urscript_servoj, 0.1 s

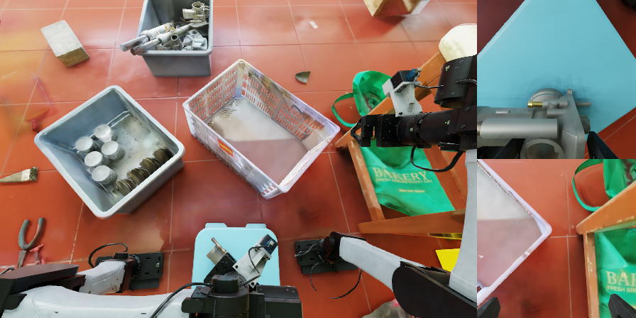R joints -13 76 97 -83 -5 -11, 273 -360 300, 46 -2 -89, -2 -100 1, 95. L joints -96 97 95 -82 -4 -49, -23 -11 188, 6 -10 -99, -73 -68 2, 57. Camera 57 0 709, 37 -6 -93, -7 -100 4
servoj([-0.2303, 1.3314, 1.6848, -1.4535, -0.0843, -0.1960]) # right
rq_move(0) # right
servoj([-1.6786, 1.6928, 1.6503, -1.4389, -0.0719, -0.8599]) # left
rq_move(101) # left

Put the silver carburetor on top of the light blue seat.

servoj([-1.6869, 1.7130, 1.6681, -1.4307, -0.1251, -0.8722]) # left
rq_move(213) # left
